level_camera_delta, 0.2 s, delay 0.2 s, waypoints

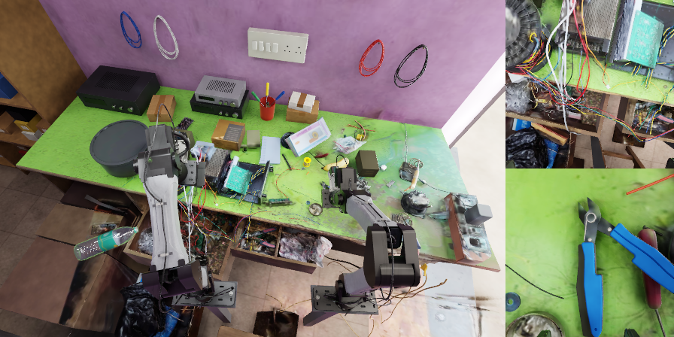R 282 921 490, -1 87 49, 100 -1 3, 46. L -210 681 441, 3 89 45, 100 -2 -3, 92. Camera 983, -1 82 57, 100 2 0

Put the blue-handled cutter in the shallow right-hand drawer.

R500520510500500500501 L500500500
